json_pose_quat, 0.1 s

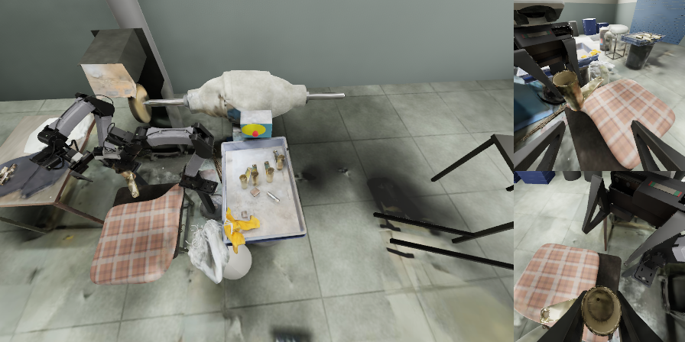R -122 29 245, -40 62 -67, 85 53 -2, 39. L -163 109 242, -17 -92 -35, -98 18 -1, 92. Camera -431 -720 1027, 51 14 -85, 27 -96 0
{"right": {"position": [-0.122, 0.029, 0.245], "rotation": [0.359, -0.445, -0.799, -0.190], "gripper": 0.039}, "left": {"position": [-0.163, 0.109, 0.242], "rotation": [0.436, 0.524, -0.633, 0.366], "gripper": 0.092}}

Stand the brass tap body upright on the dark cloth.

{"right": {"position": [-0.130, 0.034, 0.278], "rotation": [0.399, -0.424, -0.785, -0.213], "gripper": 0.000}}
